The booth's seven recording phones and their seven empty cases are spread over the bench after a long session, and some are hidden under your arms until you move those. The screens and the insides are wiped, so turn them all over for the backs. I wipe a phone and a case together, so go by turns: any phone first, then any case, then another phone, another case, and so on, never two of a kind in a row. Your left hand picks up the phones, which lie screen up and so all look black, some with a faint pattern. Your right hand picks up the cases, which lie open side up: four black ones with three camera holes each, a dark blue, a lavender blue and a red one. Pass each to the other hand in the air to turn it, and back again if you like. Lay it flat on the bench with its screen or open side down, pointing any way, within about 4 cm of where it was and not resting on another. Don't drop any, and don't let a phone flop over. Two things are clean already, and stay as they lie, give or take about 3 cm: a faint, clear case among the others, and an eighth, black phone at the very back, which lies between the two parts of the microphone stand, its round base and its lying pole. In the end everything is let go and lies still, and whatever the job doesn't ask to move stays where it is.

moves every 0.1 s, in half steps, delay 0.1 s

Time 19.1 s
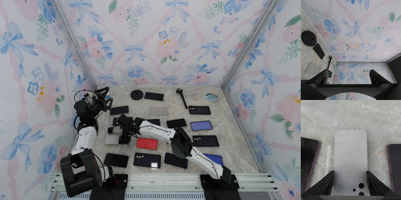C551 R449713340445584501499498600069 L444646387546498589498400499091

R518536491494500491490
R518536491494500491490
R518530491494500491490
R513522494495500493490
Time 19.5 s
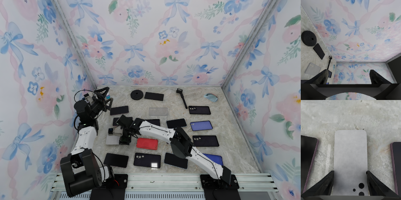C551 R450715340447585500499499600069 L444646387546498589498400499091

R511518494495500493490
R509514496495500495490
R507510495
R504502499
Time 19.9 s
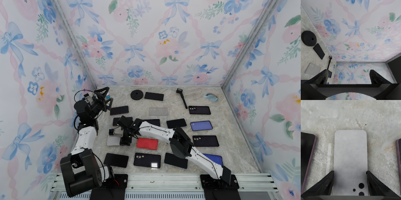C551 R451718339449586499499501600069 L444646387546498589498400499091

hold
hold
hold
R498496500
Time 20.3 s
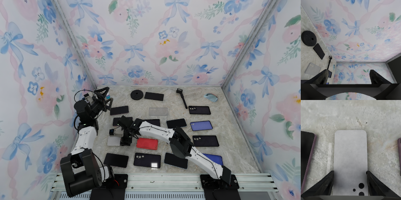C551 R452718339449586498499501600069 L444645387546498589498400499091

hold
R498496500
hold
R498496500
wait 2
R498496500
R498496502
